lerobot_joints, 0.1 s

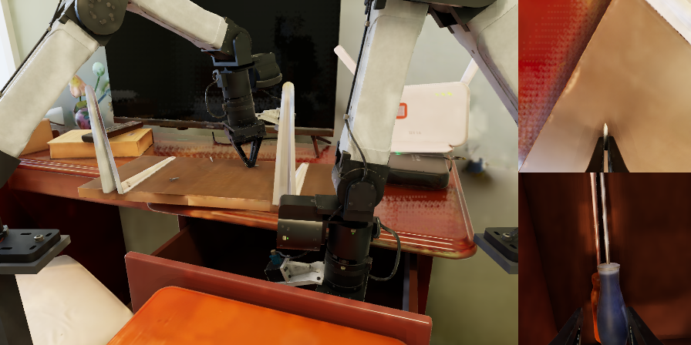R joints 87 129 48 -6 4 16, 28 -104 60, 6 5 -100, 94 -34 4, 42. L joints -47 132 109 -58 2 22, 321 42 242, 7 -13 -99, -93 -35 -2, 5. Camera -436 -8 464, 95 4 -31, 3 -100 -2
{"right_j1.pos": 86.5, "right_j2.pos": 128.8, "right_j3.pos": 48.0, "right_j4.pos": -6.1, "right_j5.pos": 3.7, "right_j6.pos": 16.0, "right_grip.pos": 44, "left_j1.pos": -47.3, "left_j2.pos": 132.0, "left_j3.pos": 108.7, "left_j4.pos": -58.3, "left_j5.pos": 2.5, "left_j6.pos": 21.6, "left_grip.pos": 6}

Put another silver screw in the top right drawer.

{"right_j1.pos": 88.5, "right_j2.pos": 124.0, "right_j3.pos": 48.9, "right_j4.pos": -12.0, "right_j5.pos": 3.6, "right_j6.pos": 17.9, "right_grip.pos": 45, "left_j1.pos": -47.5, "left_j2.pos": 131.7, "left_j3.pos": 109.3, "left_j4.pos": -60.6, "left_j5.pos": 3.0, "left_j6.pos": 21.8, "left_grip.pos": 0}
